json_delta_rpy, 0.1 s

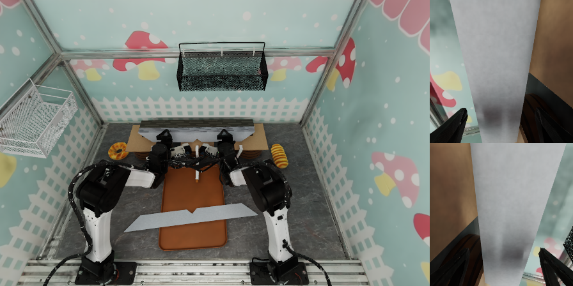R 534 -123 119, 98 2 -18, 17 6 98, 86. L 529 144 119, 98 2 -17, -17 2 -98, 86. Camera -119 -75 894, 63 0 -78, 0 -100 0

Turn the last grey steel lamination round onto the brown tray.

{"right": {"position": {"x": -0.9, "y": 0.0, "z": -0.4}, "grip": 0.94}, "left": {"position": {"x": -0.9, "y": 0.0, "z": -0.2}, "grip": 0.94}}
